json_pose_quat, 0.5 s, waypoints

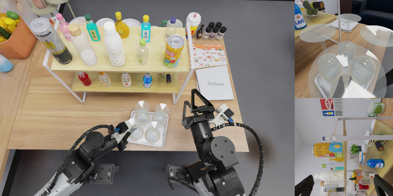R 244 -165 344, 98 20 -1, -1 0 -100, 93. L 178 31 168, 55 -77 -33, -81 -58 0, 8. Camera 46 -16 828, 38 -1 -93, 1 -100 2
{"right": {"position": [0.244, -0.165, 0.344], "rotation": [0.546, -0.550, 0.451, -0.443], "gripper": 0.093}, "left": {"position": [0.178, 0.031, 0.168], "rotation": [0.265, 0.727, -0.372, 0.512], "gripper": 0.008}}

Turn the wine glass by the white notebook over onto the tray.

{"right": {"position": [0.245, -0.165, 0.343], "rotation": [0.549, -0.552, 0.447, -0.440]}, "left": {"position": [0.180, 0.034, 0.163], "rotation": [0.258, 0.733, -0.361, 0.516], "gripper": 0.000}}
